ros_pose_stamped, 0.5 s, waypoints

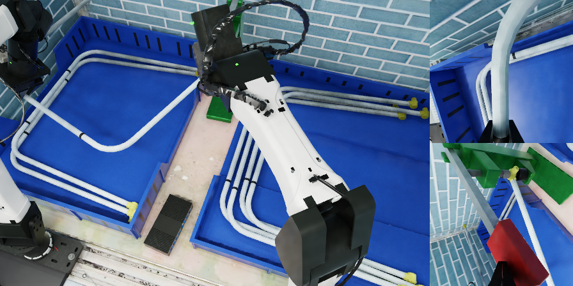R 418 5 301, 69 37 -62, -50 -38 -78, 0. L 299 462 180, -22 40 -89, 90 -28 -34, 13. Camera -63 -160 800, 50 17 -85, 29 -96 -1
right_pose: {position: {x: 0.4177, y: 0.0055, z: 0.3010}, orientation: {x: -0.796, y: 0.424, z: -0.239, w: 0.361}}
right_gripper: {position: 0.0000}
left_pose: {position: {x: 0.2992, y: 0.4620, z: 0.1801}, orientation: {x: -0.800, y: -0.553, z: -0.026, w: 0.232}}
left_gripper: {position: 0.0133}

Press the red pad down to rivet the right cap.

right_pose: {position: {x: 0.4115, y: 0.0019, z: 0.2610}, orientation: {x: -0.820, y: 0.433, z: -0.204, w: 0.316}}
left_pose: {position: {x: 0.2985, y: 0.4621, z: 0.1789}, orientation: {x: -0.800, y: -0.553, z: -0.024, w: 0.233}}
left_gripper: {position: 0.0000}
